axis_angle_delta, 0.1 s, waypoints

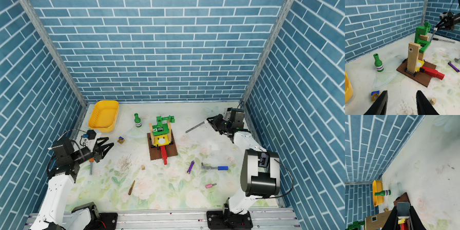R 452 -261 166, 71 52 -48, -19 -52 -83, 16. L 287 242 226, 68 -68 -27, -71 -71 1, 41. Camera -126 -45 914, 64 -1 -77, -2 -100 0

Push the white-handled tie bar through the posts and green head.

right position: 2.7 0.9 1.7; rotation: 0.87 -0.48 -0.08 22.0; gripper: 0.0
left position: 0.0 0.0 -0.1; rotation: -0.08 0.91 0.42 0.6; gripper: 4.1
